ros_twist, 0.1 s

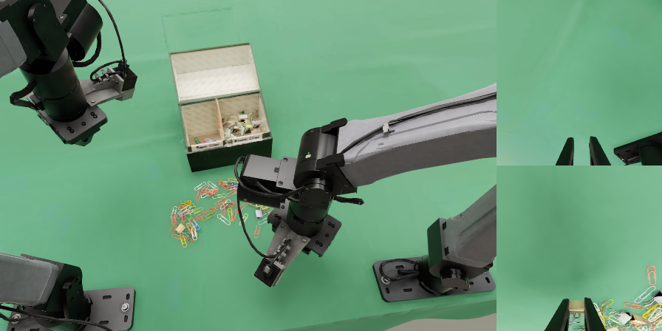R 76 -80 35, 0 -1 -100, 67 74 -1, 16. L 243 274 174, 18 17 -97, -72 -65 -25, 17. Camera -151 33 622, 56 -6 -82, -10 -99 0

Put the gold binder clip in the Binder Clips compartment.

right_twist: {linear: {x: 0.000, y: 0.000, z: 0.000}, angular: {x: 0.00, y: 0.00, z: 0.00}}
right_gripper: {position: 0.011}
left_twist: {linear: {x: 0.000, y: 0.000, z: 0.000}, angular: {x: 0.00, y: 0.00, z: 0.00}}
left_gripper: {position: 0.016}
